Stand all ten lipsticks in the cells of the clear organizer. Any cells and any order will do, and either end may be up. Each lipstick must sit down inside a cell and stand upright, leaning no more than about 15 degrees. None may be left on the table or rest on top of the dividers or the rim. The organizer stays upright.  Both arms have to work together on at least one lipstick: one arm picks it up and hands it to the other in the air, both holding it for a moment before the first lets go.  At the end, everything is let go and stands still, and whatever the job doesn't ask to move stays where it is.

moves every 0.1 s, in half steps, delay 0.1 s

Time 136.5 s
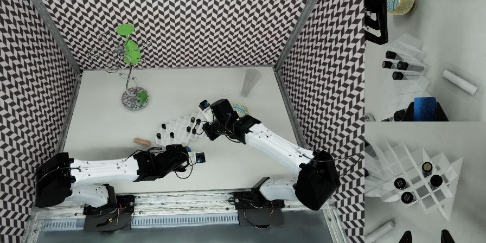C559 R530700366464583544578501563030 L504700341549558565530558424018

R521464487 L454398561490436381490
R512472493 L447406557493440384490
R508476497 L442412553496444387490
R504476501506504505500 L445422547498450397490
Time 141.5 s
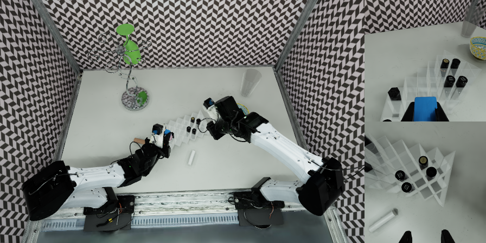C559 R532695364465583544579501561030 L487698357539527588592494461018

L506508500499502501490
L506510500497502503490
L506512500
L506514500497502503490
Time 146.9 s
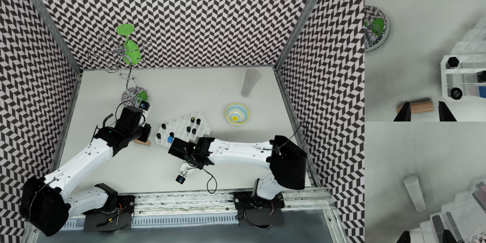C559 R510718342496592539411479541033 L461696365521577560593504463029

R518526492498490476500 L476490464477506501500
R518520492499492480500 L483492468483506501500
R521516492498494482500 L492494473489508500500
R521516492498494484500 L498494479493506499500
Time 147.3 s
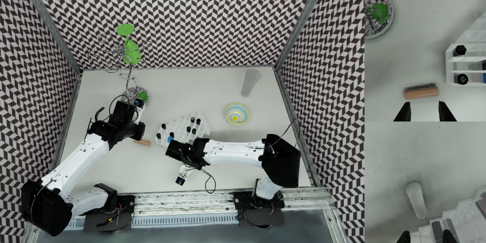C559 R510719342498592539410482540033 L458695362519582554593502463029

R521516492497494483500 L501492484496506499500
R521516492497494483500 L501490487497506497500
R522516491497494483500 L502490489500506497500
R521516492497496483500 L504490490500506497500
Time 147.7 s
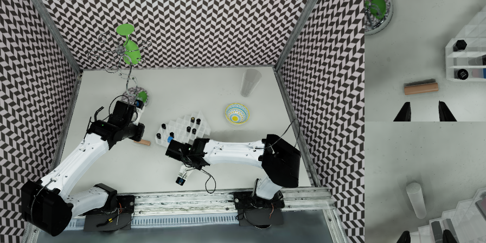C559 R510719342498592539410482539033 L457696361519583552593502463029

R521516492498496484500 L503490491
R521516492498496484500 L503490491
R521516492498496484500 L503490491
R522516491497496483500 L503490491
R522516491497496483500 L503490491
R520514494498496484500 L503490491
R518512492498496487500 L500492494
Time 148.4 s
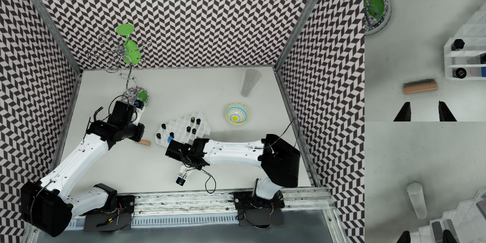C559 R510719342499592538410483539033 L458695361521583552592501461029

R517512494498496487500 L500496497
R517512494498496487500
R515512492498496487500
R515512492498496487500
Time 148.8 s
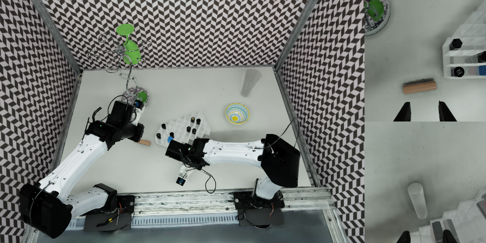C559 R510719342499592539409483539033 L458694360522583552592501461029

R517512494498496487500
R517512494498496487500
R517512494498496487500
R517512494498496487500
R517512494498496487500
R514512494497498489500
R511508494497498492500
R508504497
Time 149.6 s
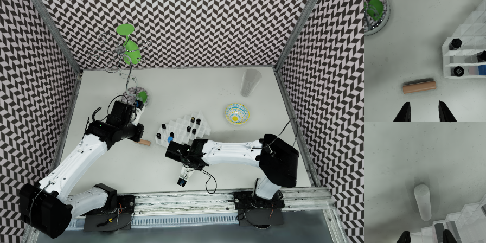C559 R512721341503593538408487538033 L458694360522583552592501461029

R504500498
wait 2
R499504499
R494508497497498497500
R491518497497496492500
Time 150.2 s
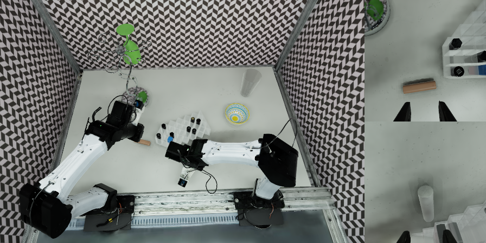C559 R512721341504593537408488537033 L458694360522583552592501461029

R489526495495494490500
R489534495495494487500
R491536495495494487500
R494534497495496487500
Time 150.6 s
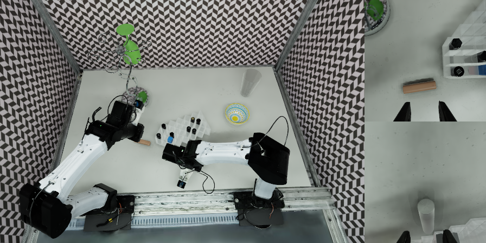C559 R511727341509593536406496535033 L458694360522583552592501461029

R496532499495498490500
R497522500496500493500
R499518501
R499508501
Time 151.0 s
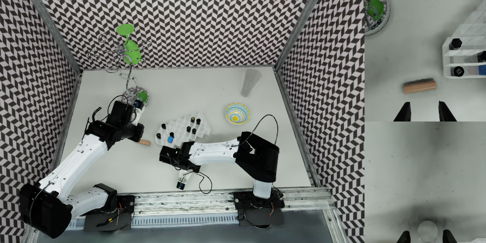C559 R510731341514593534406501534033 L458694360522583552592501461029

R499504501
R499504501500500500500
R499504501
R499504501
R499504501
R497502503
R497502503
hold
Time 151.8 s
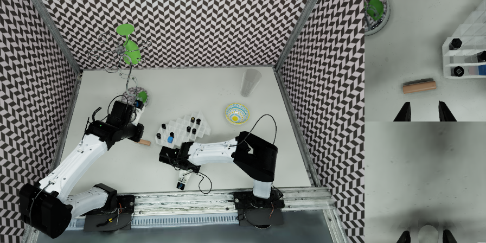C559 R511732341514593534406502534033 L458694360522583552592501461029

hold
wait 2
R499500501500500500475 L501496499497494494500
R499500501500500500475 L501490499497488489500
R500500500500500500487 L501488499491474475500
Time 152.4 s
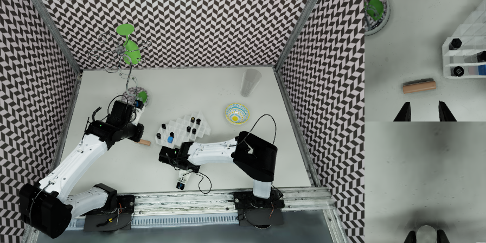C559 R510732341514593534406502534016 L458694360522583552592500461029

R500500500500500500493 L501490496483460465500
R500500500500500500493 L498502496472444454500
R500500500500500500493 L497510497463434449500
R499494501502504507490 L494526500453426445500
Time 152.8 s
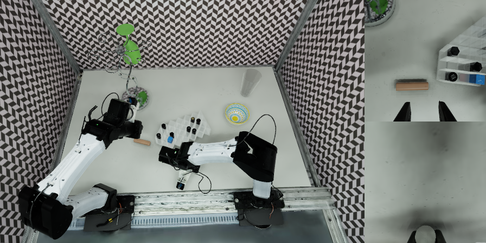C559 R510732341514593534406502534016 L457691361525582551597480483029

R496488502502508513490 L493540502446422444500
R489472506504518528490 L494552500440418447507
R488456507506528544490 L496556499436418448507
R489436512508540562490 L497560497433418454507
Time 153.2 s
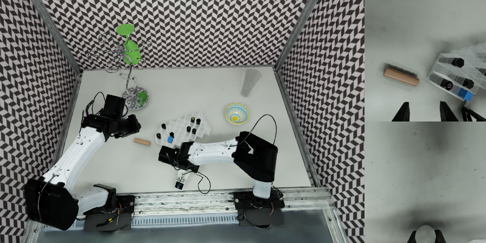C559 R509730341508593535407494537016 L454697363529587540587459528035

R489426517507548575490 L496564496431416457500
R494422524506556585490 L496570493431420463500
R495422528503560590490 L494572492431424465500
R495422531500562596490 L494570492437434474500
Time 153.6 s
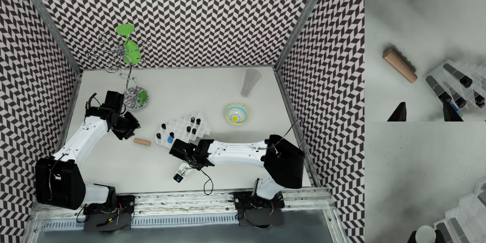C559 R511718345486590542426462556016 L452706364533591524559461570038

R495420534498560599490 L494568492441442478500
R497418535496560603490 L498564490449454485500
R497416535495558605490 L498562490454464490500
R496414537495556608490 L501552487463476496500
